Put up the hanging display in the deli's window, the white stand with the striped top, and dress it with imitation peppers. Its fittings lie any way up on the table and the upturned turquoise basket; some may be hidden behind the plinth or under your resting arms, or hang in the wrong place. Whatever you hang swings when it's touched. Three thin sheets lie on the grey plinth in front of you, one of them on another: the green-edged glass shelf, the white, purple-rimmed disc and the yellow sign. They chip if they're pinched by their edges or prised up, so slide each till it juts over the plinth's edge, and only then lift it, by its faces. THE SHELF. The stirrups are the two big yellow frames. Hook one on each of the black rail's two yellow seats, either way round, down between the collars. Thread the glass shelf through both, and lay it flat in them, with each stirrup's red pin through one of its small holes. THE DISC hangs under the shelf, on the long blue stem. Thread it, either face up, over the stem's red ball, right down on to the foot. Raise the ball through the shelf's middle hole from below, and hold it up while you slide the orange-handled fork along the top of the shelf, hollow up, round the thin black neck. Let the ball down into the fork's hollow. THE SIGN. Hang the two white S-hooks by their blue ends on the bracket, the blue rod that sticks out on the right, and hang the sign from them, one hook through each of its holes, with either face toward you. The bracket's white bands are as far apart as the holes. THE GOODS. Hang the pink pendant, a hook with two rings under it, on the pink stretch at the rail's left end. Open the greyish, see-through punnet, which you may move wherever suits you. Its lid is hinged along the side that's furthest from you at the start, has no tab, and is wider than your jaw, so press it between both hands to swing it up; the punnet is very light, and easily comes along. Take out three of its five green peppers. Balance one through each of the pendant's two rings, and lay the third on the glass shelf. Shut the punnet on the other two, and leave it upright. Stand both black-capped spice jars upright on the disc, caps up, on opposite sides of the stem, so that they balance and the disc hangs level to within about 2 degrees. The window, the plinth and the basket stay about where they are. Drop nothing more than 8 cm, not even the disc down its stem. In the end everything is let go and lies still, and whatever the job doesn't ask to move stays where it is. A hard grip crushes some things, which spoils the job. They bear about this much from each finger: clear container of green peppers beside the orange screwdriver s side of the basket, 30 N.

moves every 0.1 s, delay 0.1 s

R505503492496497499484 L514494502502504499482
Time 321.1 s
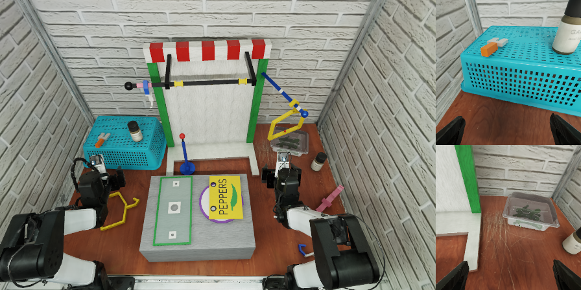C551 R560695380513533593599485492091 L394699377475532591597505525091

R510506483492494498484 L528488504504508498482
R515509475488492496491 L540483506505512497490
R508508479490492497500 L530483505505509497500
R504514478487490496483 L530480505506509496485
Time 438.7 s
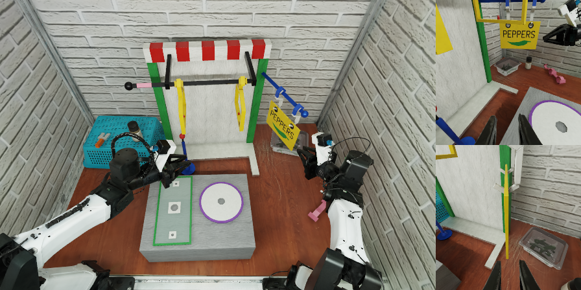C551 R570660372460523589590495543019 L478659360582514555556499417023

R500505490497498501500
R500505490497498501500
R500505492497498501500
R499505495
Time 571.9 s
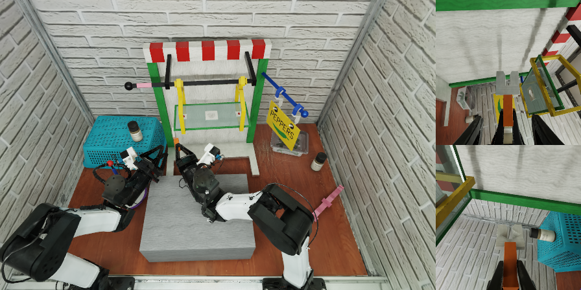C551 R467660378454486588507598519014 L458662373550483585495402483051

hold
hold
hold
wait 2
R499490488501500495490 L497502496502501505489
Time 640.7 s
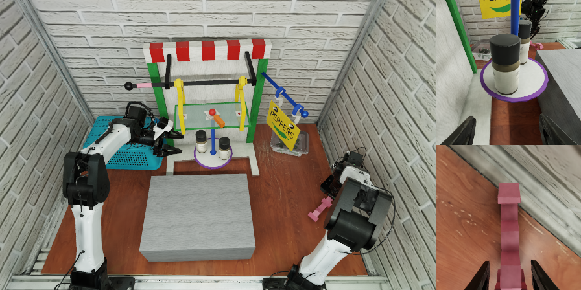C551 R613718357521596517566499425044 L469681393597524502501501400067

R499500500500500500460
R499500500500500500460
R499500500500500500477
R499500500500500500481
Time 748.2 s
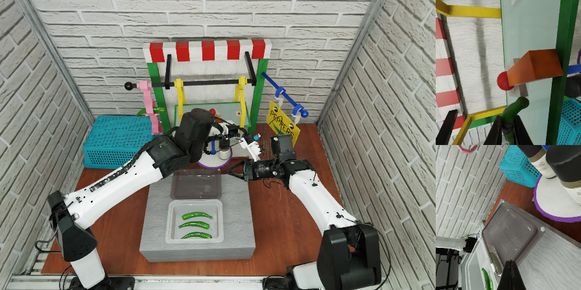C551 R508668355410540519544574551000 L487633385510527596499596473016

L500498500500500500508
L500498500
L500498500
L500497500
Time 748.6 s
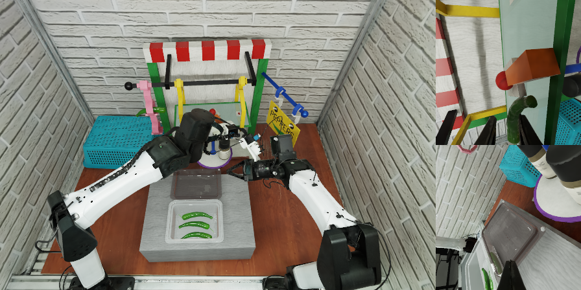C551 R508668355410540519544574551000 L487633385510528596499596472024

L500497500
L500497500
L500498500
hold
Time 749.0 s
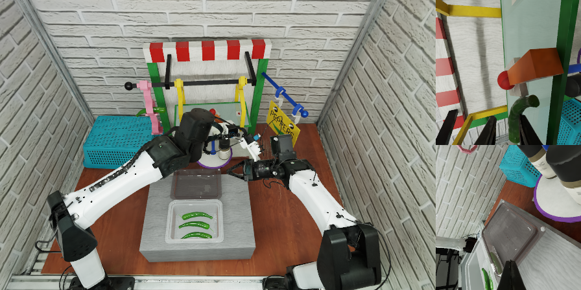C551 R508668355410540519544574551000 L487632385510527596499596473024

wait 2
L500500496
L500500493
L499500490
L498502490
L499505488
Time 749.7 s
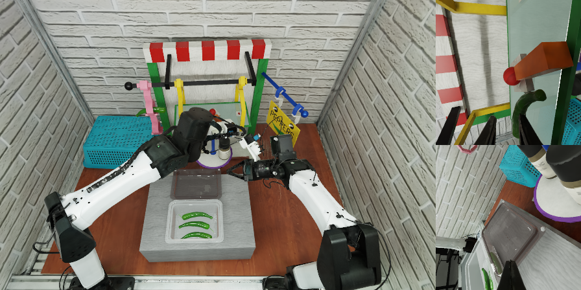C551 R508668355410540519544574551000 L486630384510526596501597474024

L501510488
L502513490498500503500
L502513493498500503500
L501513496498500503500
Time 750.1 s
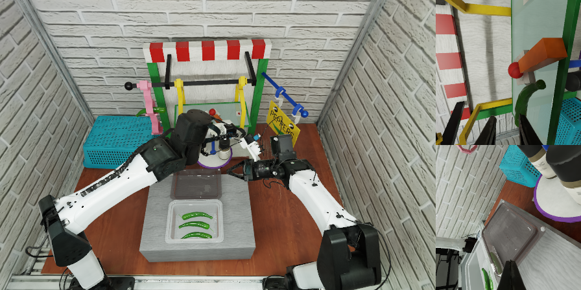C551 R508668355410540519544574551000 L485629381510525596502597475024

L501512497498500502500
L501512497
L501511497
L502509498
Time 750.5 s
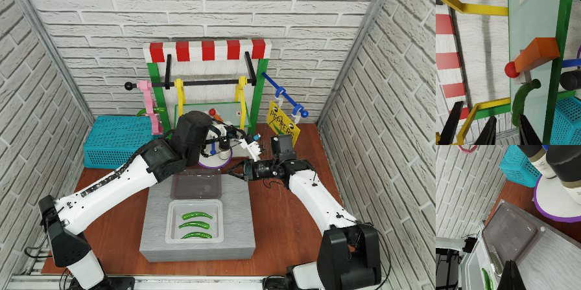C551 R508668355410540519544574551000 L485631381510526596501596474024

L502505499
L501503500
L500503500
L500502500
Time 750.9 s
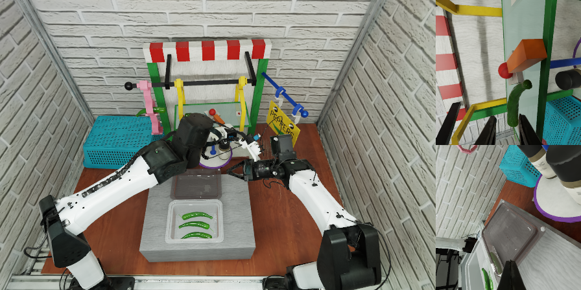C551 R508668355410540519544574551000 L486632380510527596500596473024

hold
hold
hold
L500495489
L499491478
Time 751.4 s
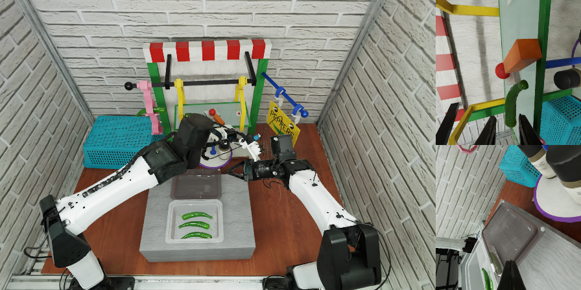C551 R508668355410540519544574551000 L486632380510527596500596473024

L496491467498500500500
L493493462496500499500
L487507463490499498500
L484522464484498497500
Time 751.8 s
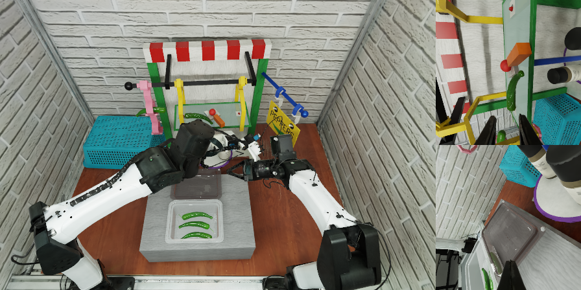C551 R508668355410540519544574551000 L486628370513528595502596472024

L485527473484498499500
L486534473480499498500
L488538471477500497500
L491530476481500497500
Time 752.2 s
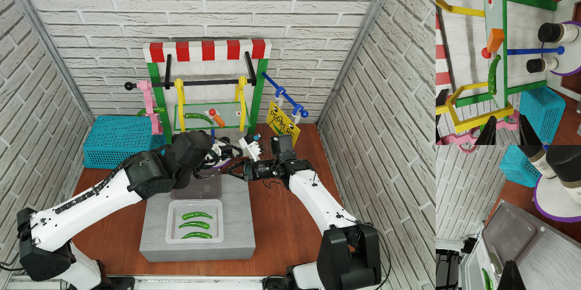C551 R508668355410540519544574551000 L482634361512541591505591458024

L491530473479500496500
L491532470477500495500
L490535466474500494500
L489535462472499494500
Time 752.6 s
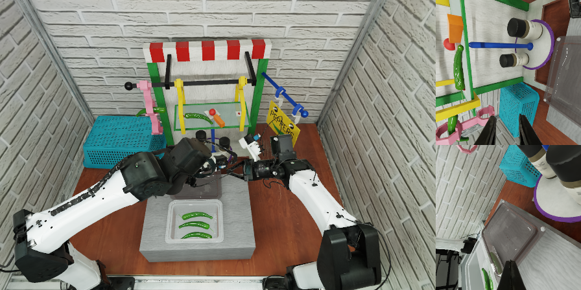C551 R508668355410540519544574551000 L479643354513557581509581442024

L489537461470499494500
L490539460469499495500
L490540459469498496500
L490539458468498496500
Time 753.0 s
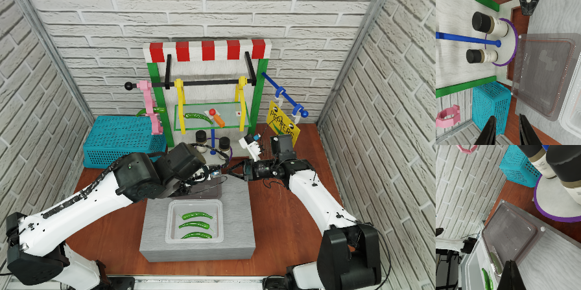C551 R508668355410540519544574551000 L477652344517574565516563424024

L491537458468498496500
L491535458468497496500
L491533460469497497500
L493531463472497497500
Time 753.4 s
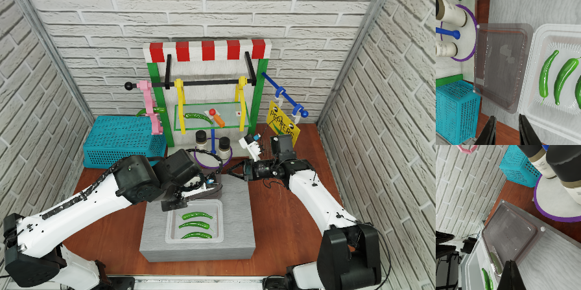C551 R508668355410540519544574551000 L475662332520588543520539410024

L494525469476498498500
L496521474480498498500
L497518479483499498500
L497516482486499499500
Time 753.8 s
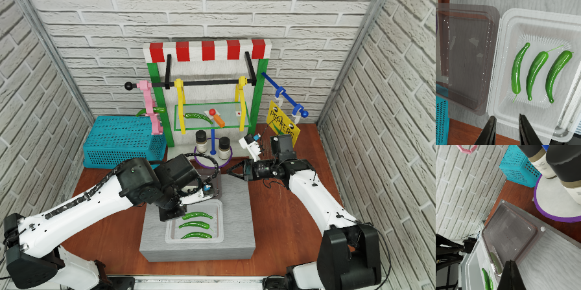C551 R508668355410540519544574551000 L474670324521594525523520405024

L497514485488499499500
L499511488490499499500
L499510490491499499500
L499509491491499499500
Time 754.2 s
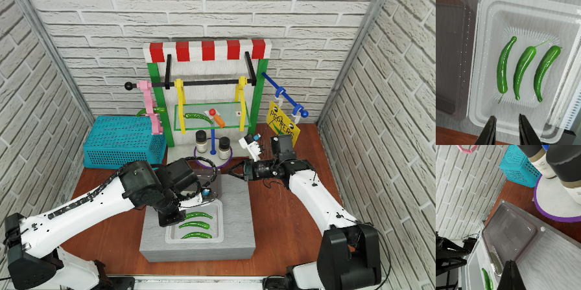C551 R508668355410540519544574551000 L473674320522596517524511404024

L499509491492499499500
L499509492492500499500
L499506494494500499500
L499504495495500499500
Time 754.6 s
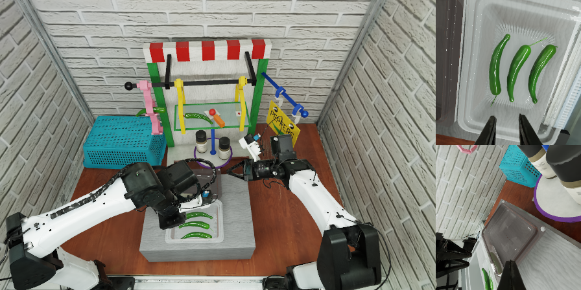C551 R508668355410540519544574551000 L473676318522597512525506403024

L499502497496500499500
L498502497496500500500
L498502497496500500500
L498502497496500500500
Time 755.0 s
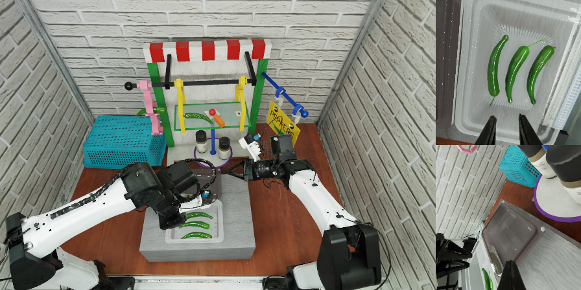C551 R508668355410540519544574551000 L474676318523597511525505403024

L498502497497500500500
L498502497
L498502497
L498501498
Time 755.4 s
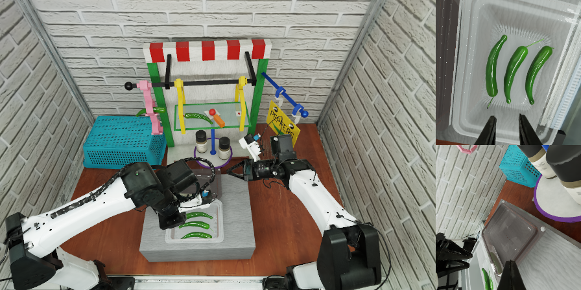C551 R508668355410540519544574551000 L474676318524597509526503403024

L498501499
L498501500
hold
hold
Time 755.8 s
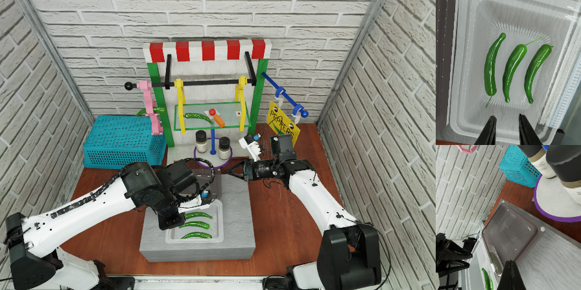C551 R508668355410540519544574551000 L473677317523597508526502403024

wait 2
L502510501500502502495
L504520502500503503495
L505519502500503502500
L508518504
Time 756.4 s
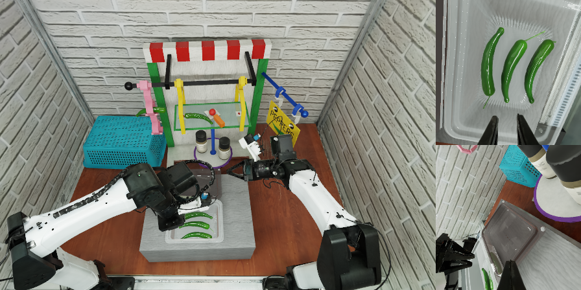C551 R508668355410540519544574551000 L472679317521597507525502403019

L510517505
L511520505
L510520505
L511517505
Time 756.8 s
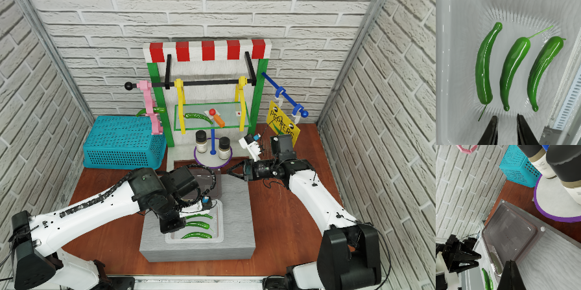C551 R508668355410540519544574551000 L472684317521598507524501403019

L510514505
L510513505
L509512504
L508513503
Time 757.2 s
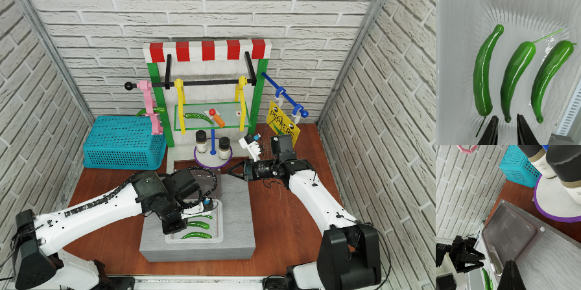C551 R508668355410540519544574551000 L474687318522597507524502403019

L507514503
L506512503
L506509503
L505507502
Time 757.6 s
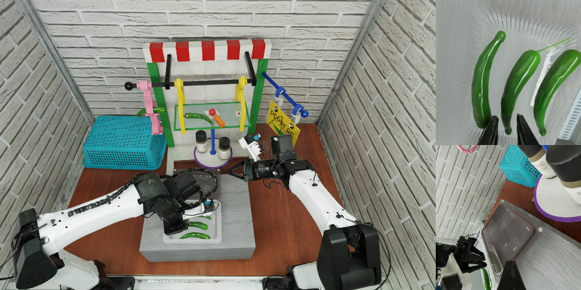C551 R508668355410540519544574551000 L474690318522597508524502403019

L505506502
L505506502
L504506502
L504505502
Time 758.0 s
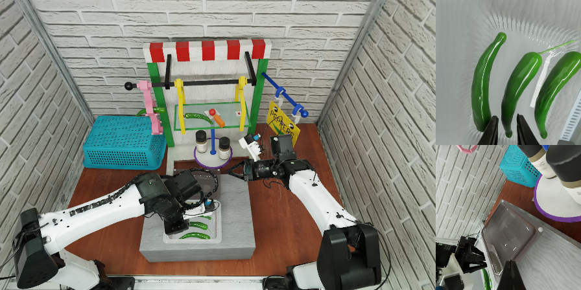C551 R508668355410540519544574551000 L475691318522597507524502403019

L503503501
hold
hold
hold
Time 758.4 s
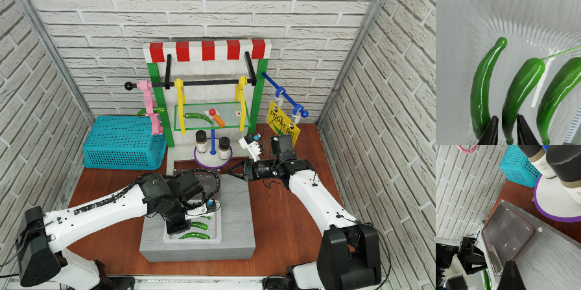C551 R508668355410540519544574551000 L475691319522597507524502403019

L499500500500500501495
L499500500500500501495
L500500500500500501493
L500499499500500500494
